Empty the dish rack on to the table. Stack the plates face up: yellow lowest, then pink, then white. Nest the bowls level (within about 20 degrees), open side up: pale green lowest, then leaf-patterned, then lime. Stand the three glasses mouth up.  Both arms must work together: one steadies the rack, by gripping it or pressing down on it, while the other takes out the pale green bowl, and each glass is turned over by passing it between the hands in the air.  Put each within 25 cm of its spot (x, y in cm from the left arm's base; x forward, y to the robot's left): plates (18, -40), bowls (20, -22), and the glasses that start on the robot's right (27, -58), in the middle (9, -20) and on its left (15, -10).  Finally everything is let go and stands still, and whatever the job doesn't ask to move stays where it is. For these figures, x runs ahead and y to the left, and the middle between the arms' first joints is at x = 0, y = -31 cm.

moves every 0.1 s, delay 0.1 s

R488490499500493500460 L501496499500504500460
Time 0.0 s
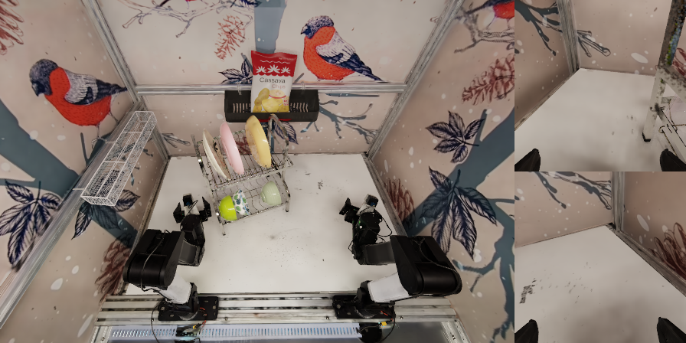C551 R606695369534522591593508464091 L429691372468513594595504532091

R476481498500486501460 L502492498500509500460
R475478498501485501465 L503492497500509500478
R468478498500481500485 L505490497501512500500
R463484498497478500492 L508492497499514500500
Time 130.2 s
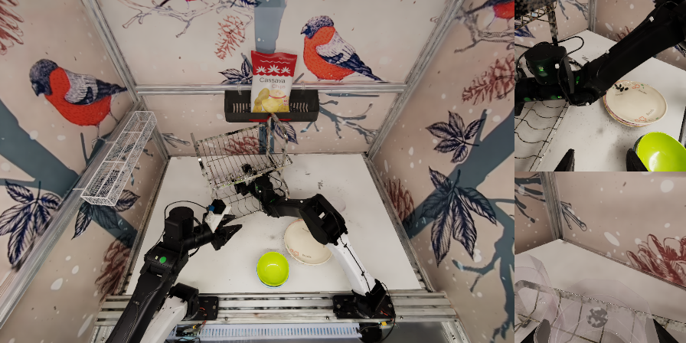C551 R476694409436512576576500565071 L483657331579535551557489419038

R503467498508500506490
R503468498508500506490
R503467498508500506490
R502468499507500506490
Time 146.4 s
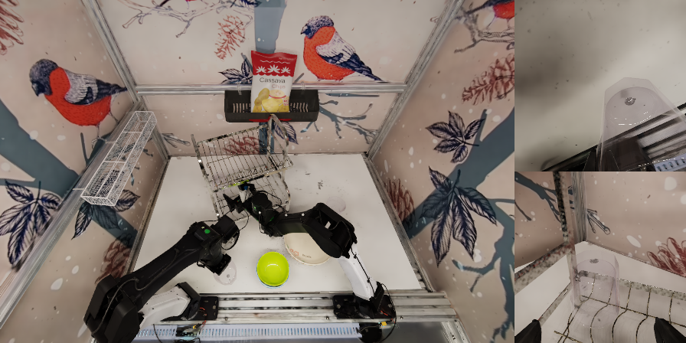C551 R471689385433509574574500567086 L462703309499600498582500443005

R476519524496499496500 L500504501
R476520524496499496500 L500506501499500500496
R475519524496499496500 L499508499
R475516524497499496500 L499511498
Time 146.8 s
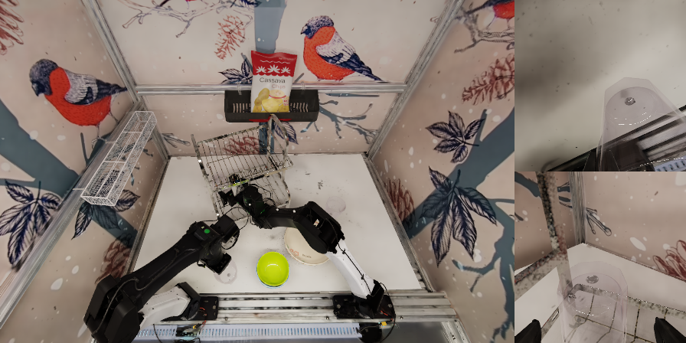C551 R462691394433509573574500567086 L462703310499600499582500443005

R475514524497499496500 L498513496497500502496
R484513515497499496500 L497512495496500502496
R492513506496499496460 L497510495496500502526
R499513499496499496460 L498509495497500502526
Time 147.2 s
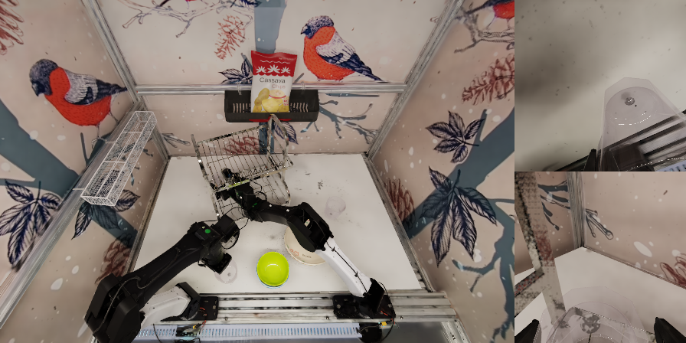C551 R455693402432509573573500568078 L462704310500600499582500443008

R500510499497500497460 L497508495497500502519
R500510499497500497460 L496508495497500503500
R500510499497500497460 L496508495497500503500
R501509499497500497490 L497506495498500502500
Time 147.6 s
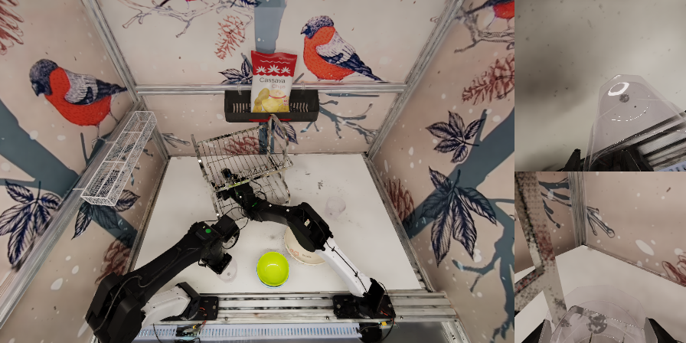C551 R455693402432510573573500568070 L462705310499600498582499443029

R501510499497500497490 L498503497
R501509499498500497490
R504491496502500501490 L499476500
R507472492506500506490 L500451500
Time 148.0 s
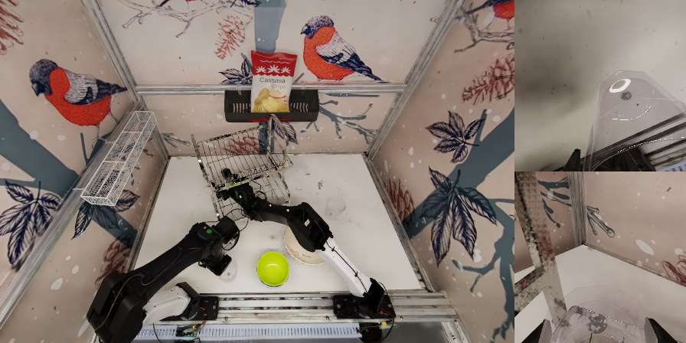C551 R455693402432510573573500568070 L462706309498600496582499443029

R508473492506500506490 L500453501
R506474494506500505490 L499468500
R503474497505500505490 L493490492497500502500
R502474497505500505490 L494495493497500503500
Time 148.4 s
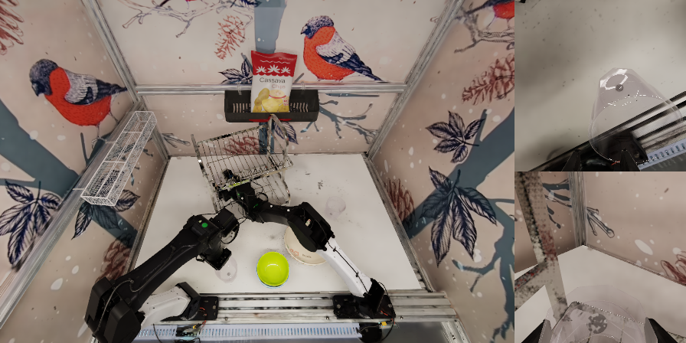C551 R456693401432509573573500568070 L463696310500600499582499443029

R502474497505500505490 L497495496
R502474497505500505490 L499496498
R502474498505500504490 L499496500
R501475499505500504490 L501496502
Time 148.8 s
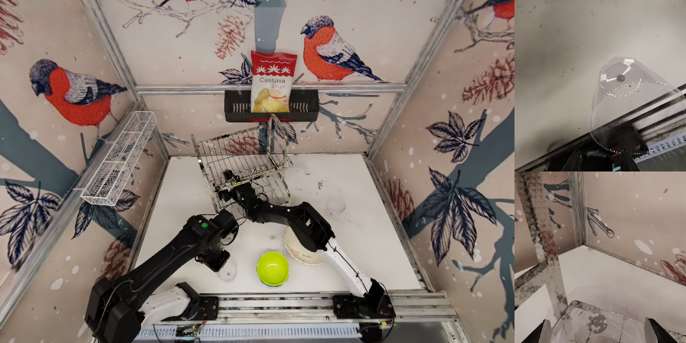C551 R456693400432509573573500568070 L461695308498600496582500443029

R500475500505500504490 L501496502
R500476501505501505490 L501498502
R500476501504501505490
R500477501504501505490
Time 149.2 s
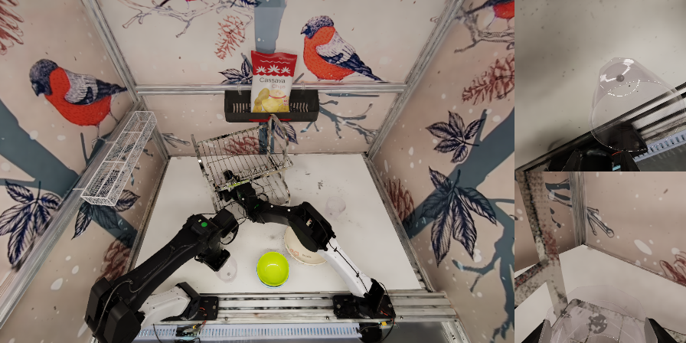C551 R457693400432509573573499568070 L462694309498600496582500443029

R500478501504500505490
R500479501504500505490
R500482501503500504490
R499488500502500503490
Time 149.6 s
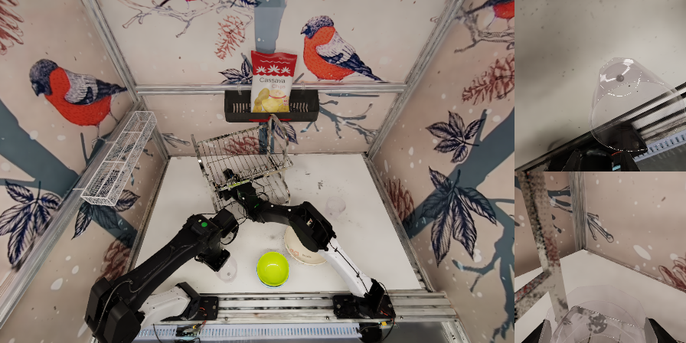C551 R457690400432506573573500568070 L462694309498600496583500444029

R499495500
hold
hold
R499502501
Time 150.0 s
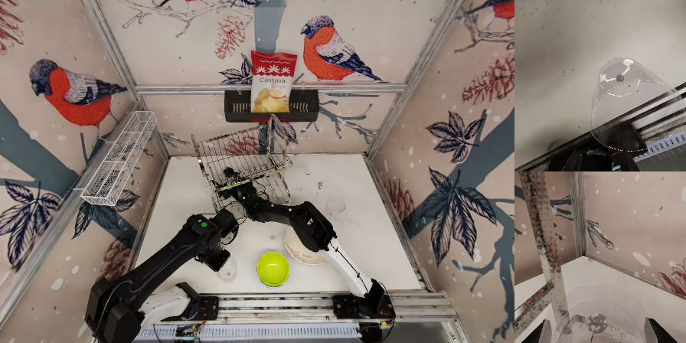C551 R457687400432504573573500568070 L462694309498600496583500444029

R500502501
hold
R499502501
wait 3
R500502501
R499503500
R500504500
R500504500
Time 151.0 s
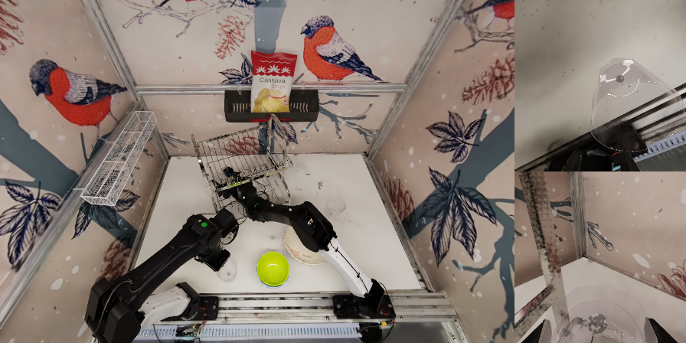C551 R457686400432503573573500568070 L462694309498600496583500444029

R506504490
R512503479500500500490
R522503473500502501490
R526495471502504502490
R527483472504505504490
R528477473505506505490
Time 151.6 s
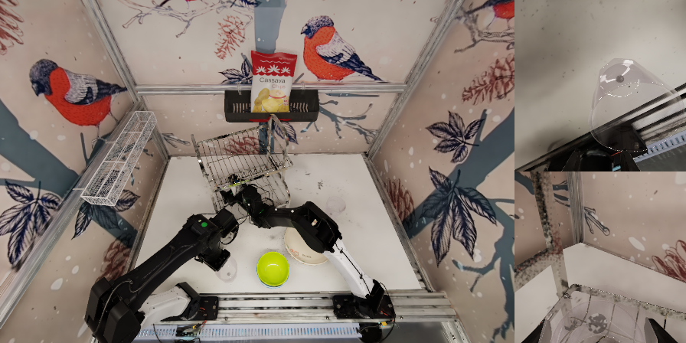C551 R464693394434509575575499566070 L462694309498600497583500444029

R530477474505507506490
R532482475504507505490
R533488475503507504490
R533493475502507502490
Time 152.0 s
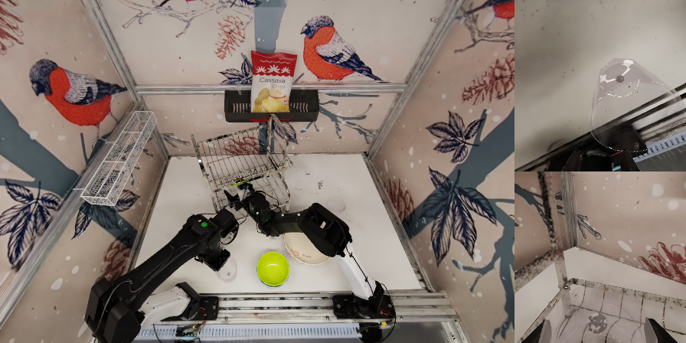C551 R472688387439505579579499562070 L462694309498600497583500444029

R533492475502507502490
R532490475502507502490
R531481475502505502490
R529473475502503502490
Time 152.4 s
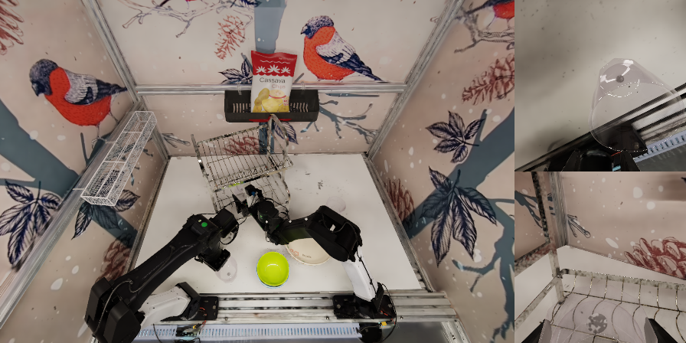C551 R482687380444504583583499556070 L462694309498600497583500444029

R520478482488501521490 L504492504505502494508
R511487489475500541490 L509484509510503488508
R504502493463499555490 L513477513515504483505
R502515493456498561490 L517474516516506480500
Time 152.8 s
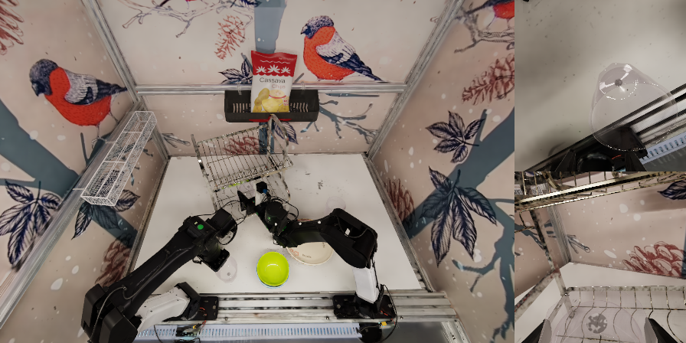C551 R488676376446498584582524552070 L463692310504600503582499442037

R502517493453497564490 L519473518516506479500
R502517493451497567490 L521472520517507479500
R501517493451496568490 L523470521518508478500
R501517493450496568490 L524468521519508478500
